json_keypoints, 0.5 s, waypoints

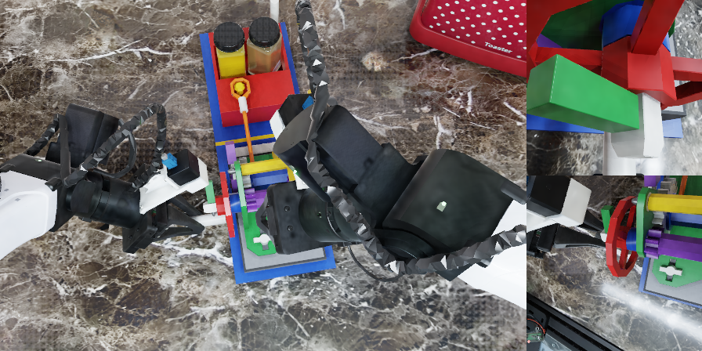R 192 -14 232, 22 49 -85, 28 -86 -42, 30. L 235 99 68, -5 -78 -62, -95 -15 26, 15. Camera 1 -2 853, 36 1 -93, 0 -100 -1
{"right": {"points": [166.1, -71.9, 333.0, 185.4, 8.0, 242.1, 199.6, -35.1, 221.0]}, "left": {"points": [240.7, 192.3, 142.3, 218.1, 96.0, 72.2, 251.8, 101.3, 62.9]}}

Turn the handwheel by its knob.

{"right": {"points": [166.1, -71.8, 333.1, 185.3, 8.3, 242.2, 199.7, -35.5, 220.8]}, "left": {"points": [271.8, 199.1, 159.1, 248.5, 103.2, 88.7, 280.2, 108.2, 79.4]}}
